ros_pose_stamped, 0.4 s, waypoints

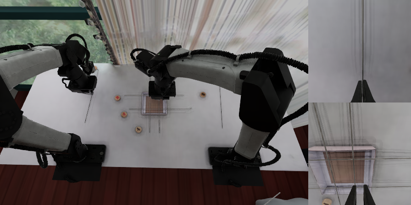R 230 -16 62, 1 0 -100, 2 -100 0, 11. L 259 305 47, -1 0 -100, -1 -100 0, 2. Camera -38 2 614, 41 2 -91, 2 -100 -1
right_pose: {position: {x: 0.2301, y: -0.0159, z: 0.0617}, orientation: {x: -1.000, y: -0.008, z: -0.006, w: 0.002}}
right_gripper: {position: 0.0114}
left_pose: {position: {x: 0.2591, y: 0.3048, z: 0.0474}, orientation: {x: 1.000, y: -0.007, z: -0.007, w: 0.001}}
left_gripper: {position: 0.0021}

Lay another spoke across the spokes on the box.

right_pose: {position: {x: 0.2333, y: -0.0808, z: 0.0830}, orientation: {x: -1.000, y: 0.000, z: -0.004, w: 0.000}}
right_gripper: {position: 0.0238}
left_pose: {position: {x: 0.2505, y: 0.2596, z: 0.0763}, orientation: {x: 1.000, y: 0.007, z: -0.002, w: 0.003}}
left_gripper: {position: 0.0000}
